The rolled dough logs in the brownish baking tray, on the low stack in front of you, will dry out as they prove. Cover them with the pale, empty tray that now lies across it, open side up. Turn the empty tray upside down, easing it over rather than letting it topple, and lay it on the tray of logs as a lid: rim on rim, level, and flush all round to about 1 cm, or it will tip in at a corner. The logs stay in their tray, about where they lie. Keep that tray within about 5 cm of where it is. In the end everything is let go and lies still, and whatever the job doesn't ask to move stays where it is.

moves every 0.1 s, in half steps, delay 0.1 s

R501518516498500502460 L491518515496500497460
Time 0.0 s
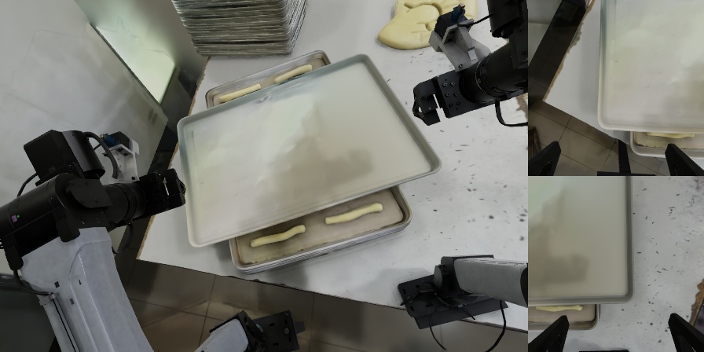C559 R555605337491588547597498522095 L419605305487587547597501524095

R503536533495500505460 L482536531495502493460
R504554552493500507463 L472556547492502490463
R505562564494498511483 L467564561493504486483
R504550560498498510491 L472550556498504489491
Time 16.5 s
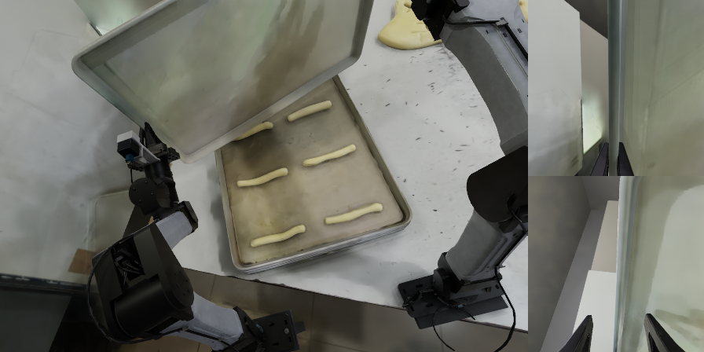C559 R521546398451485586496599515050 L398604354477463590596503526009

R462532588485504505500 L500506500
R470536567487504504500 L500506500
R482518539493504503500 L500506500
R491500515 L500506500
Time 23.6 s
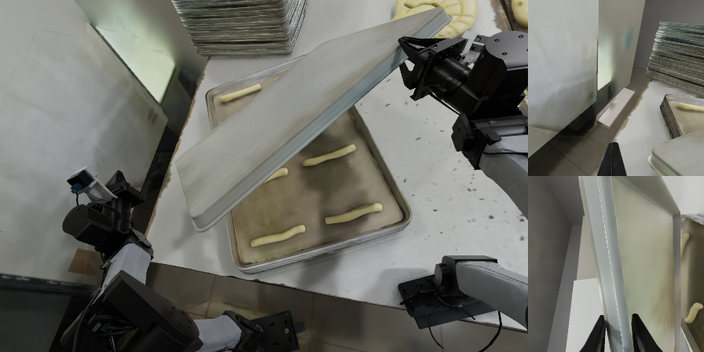C559 R544605367457509590493599487030 L372621334470512595595492531000

R501426414536484493510 L486552520468496487500
R500422420540484492506 L486560520466496485500
R502420431542488486513 L486564520466496485500
R506414442545492480513 L486564520465496483500
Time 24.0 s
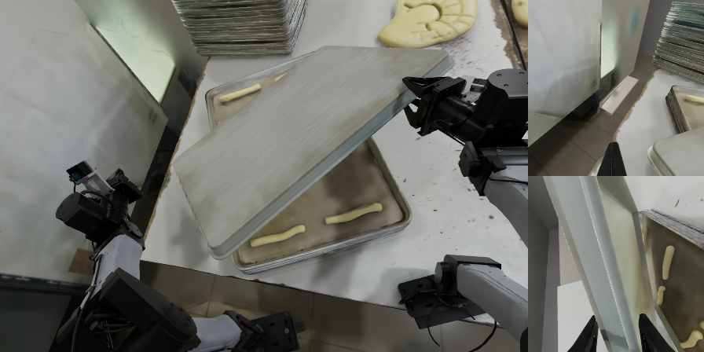C559 R547619356453520586491596473046 L370625337469525592593491534000

R509416447546494477506 L486560520466498485500
R511426455544496474513 L488558518466498485500
R513434464540500471513 L491560516466498485500
R514442470539500469507 L491562516467498483500
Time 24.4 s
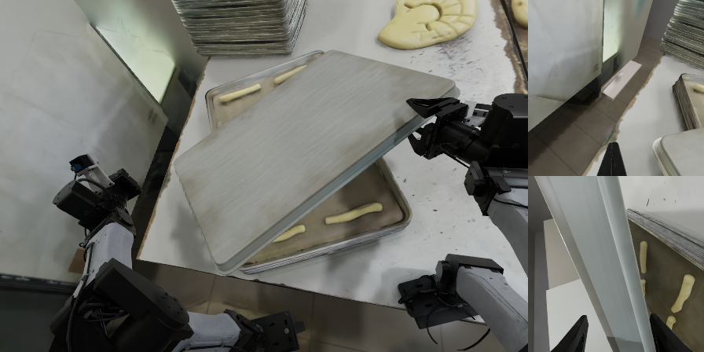C559 R548629347454530584495593464066 L368630340469539587592490537000

R514450480537500469508 L491562516465498483500
R518456489539500469507 L491562516465496483500
R519458498539500469500 L493560515464498485500
R517460506539500469504 L493562513464498485500
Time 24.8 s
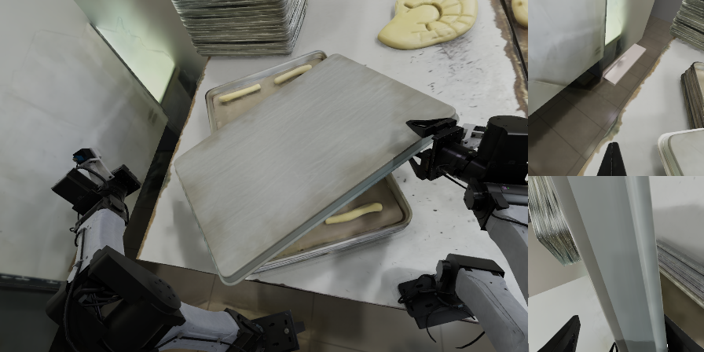C559 R549642340456541580501589454073 L365635343471552580591489540000

R516458513541500469500 L491564513465498483500
R516450522544500472500 L494564511467498483500
R513452529544498472500 L496566511463498482500
R513452537546498473500 L495568513459498482500
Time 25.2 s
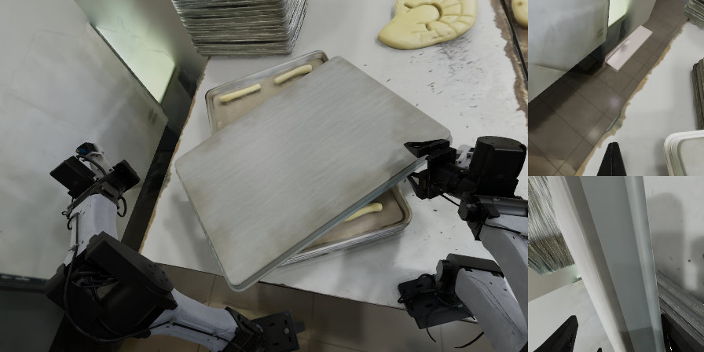C559 R551656334461553575506583445078 L363640346473564572589488544000

R511430547552496474500 L498560510466498485500
R511450547546496475506 L499566506463498482500
R510474541536498475506 L499574504457498479500
R509488536529500475505 L491574513454498476500
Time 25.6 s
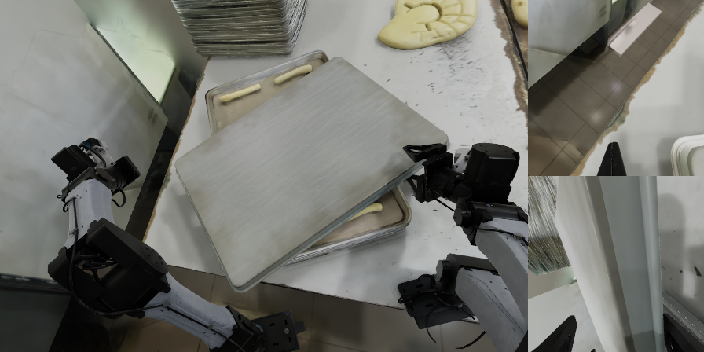C559 R551658336463550578511586451083 L360644350476575562588489547000

R509490535527500477500 L498582510452498474500
R511480539525500476506 L514578501460498478500
R512468541523500476506 L527570495469498482500
R528464514511498476500 L536560501476500485500
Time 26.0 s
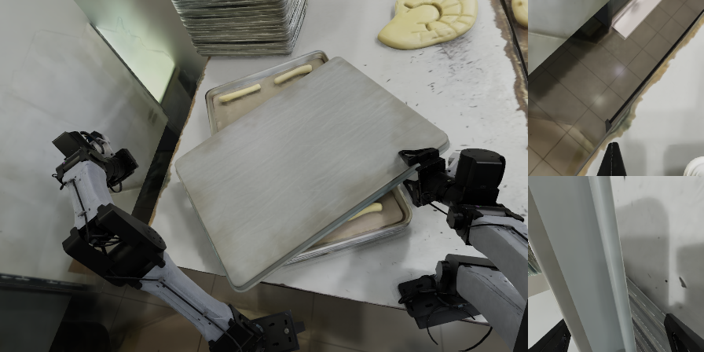C559 R551664337465553577516585449089 L358651354481584550587490549000

R545458491501496474500 L531546518485500491500
R557446471487492471500 L526544532489500494500
R560436463478488469500 L527550536491498494500
R549432461469482469495 L525552538491498494500
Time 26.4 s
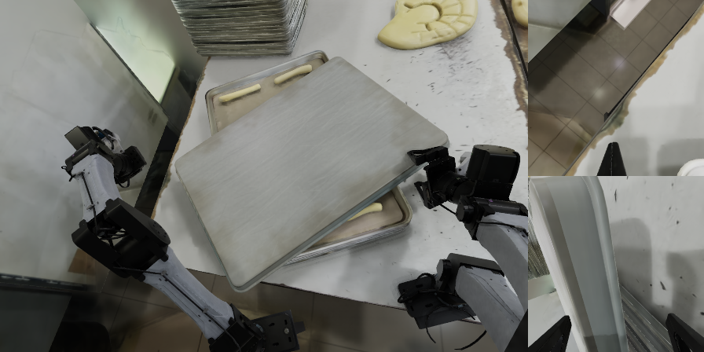C559 R559661333472564572522577440090 L362654359483586548587491548000

R540438455465480471495 L525552538491496494500
R535458450459480471493 L521548539491496494500
R537472448457482471493 L520546535491496494500
R529478465472486476493 L516542520491496494500
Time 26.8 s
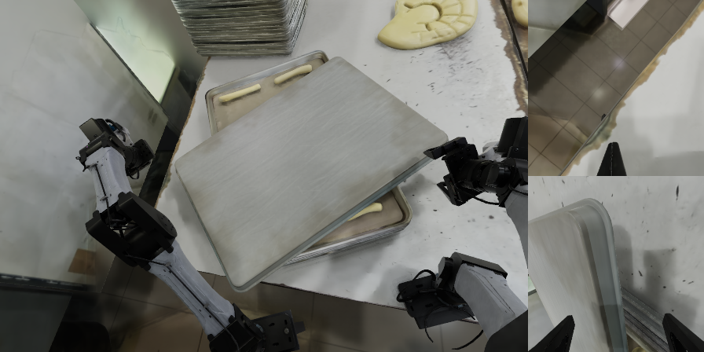C559 R564654326473581552533558426081 L364657367482586548587491548000

R530484471475488474493 L516544509491498492500
R533488478477488473493 L515542507491498494500
R534482493485490474493 L511538508491498494500
R532484502485490474493 L511538506491498494500
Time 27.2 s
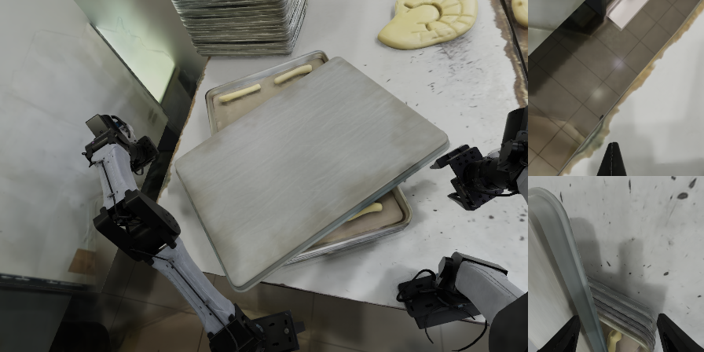C559 R567656319477592533539540417071 L365658369482586548587490549000

R527488507487490475493 L512536500491498494500
R524490513487490475493 L511536494491498494500
R523486519496492479493 L509536494491498494500
R520484524498496479493 L509534494491498494500
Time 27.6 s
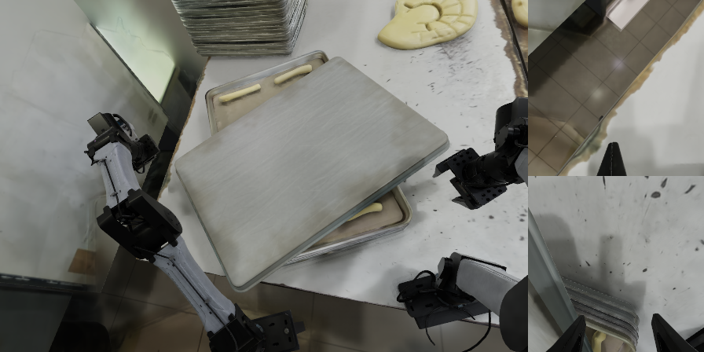C559 R567659316481597517544524414061 L366658370483586548587490549000

R516484530496496479493 L509534494491500494500
R513488535492496478493 L509534494491500494500
R513488535494498480493 L507528495493500496500
R516484532501502484493 L505512497
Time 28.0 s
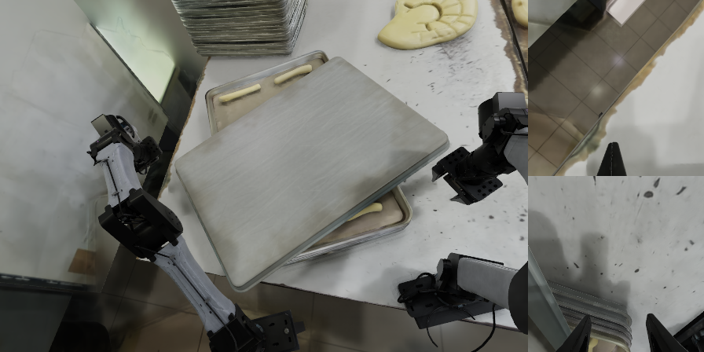C559 R567660316486599506549512414050 L367663369485588544586490550000

R518478530509502485493
R518476530515502489493 L498492502
R516476534516500491493 L498494500
R513476535516500491493 L498492500
